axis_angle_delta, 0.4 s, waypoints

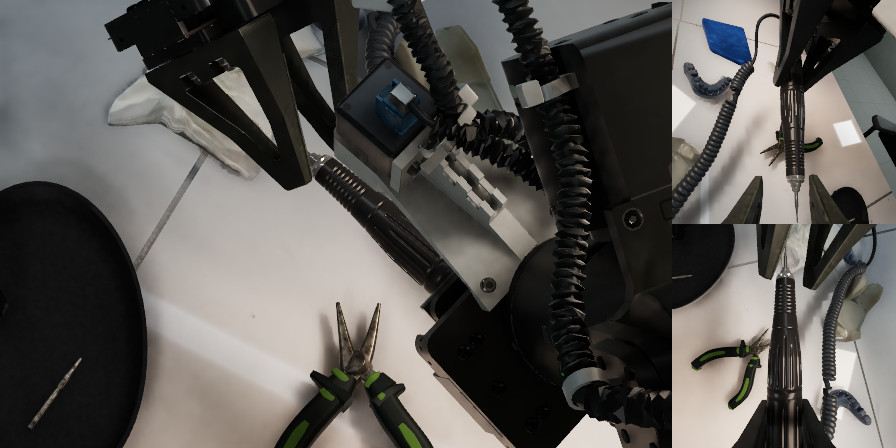R 208 -27 108, 18 43 -89, 96 -26 6, 22. L 241 70 104, -45 -75 -47, -86 24 45, 33. Camera -24 -77 753, 34 17 -93, 47 -88 1

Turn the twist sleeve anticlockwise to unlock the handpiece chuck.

right position: 0.0 0.0 -0.2; rotation: -0.68 0.33 0.65 0.2; gripper: 0.0
left position: -0.9 -1.7 0.3; rotation: -0.91 0.16 0.37 1.7; gripper: 3.2
